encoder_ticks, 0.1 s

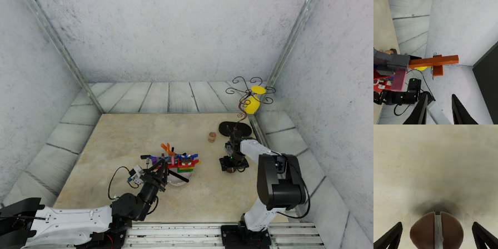R joints 0 100 60 -49 -1 -8, 295 -302 29, 2 0 -100, 14 -99 0, 92. L joints -75 71 22 59 -51 -95, 208 33 259, 91 -39 11, -1 24 97, 28. Camera -55 -55 792, 66 -1 -75, -1 -100 0
2047,3187,2726,1495,2040,1953,92,1198,2854,2299,2715,1462,968,28

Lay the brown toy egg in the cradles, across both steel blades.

2047,3193,2727,1493,2040,1953,92,1198,2854,2299,2715,1462,968,28
